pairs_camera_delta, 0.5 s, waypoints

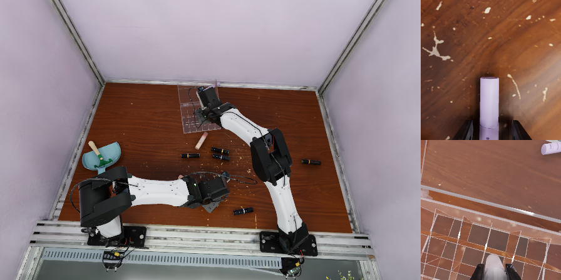R -28 -118 1024, -27 -12 95, 91 -34 22, 19. L 5 220 895, 25 22 94, 70 62 -34, 37. Camera 898, 2 -51 -86

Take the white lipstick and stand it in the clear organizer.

R: position x=-1 y=+3 z=+6 rotation rx=-0.5 ry=-0.6 rz=-0.1 grip=-3 | L: position x=-2 y=+2 z=+2 rotation rx=-0.5 ry=+0.1 rz=-0.1 grip=+1
